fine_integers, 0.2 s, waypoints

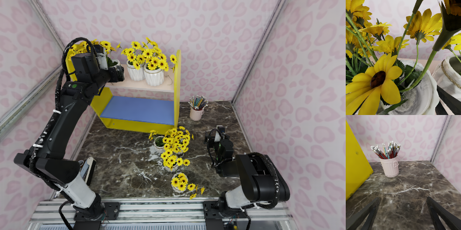R 374 -314 112, 97 -2 -25, -2 -100 -1, 94. L 530 229 456, 97 -4 -25, -4 -100 1, 93. Camera -44 -56 799, 64 -1 -77, -1 -100 0
37426,-31404,11205,24792,-435,19218,9414,53019,22895,45647,24591,-424,19012,9330

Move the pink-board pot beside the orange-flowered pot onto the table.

37434,-31399,11231,24784,-436,19231,9420,53408,22703,44680,24841,-628,18710,9417
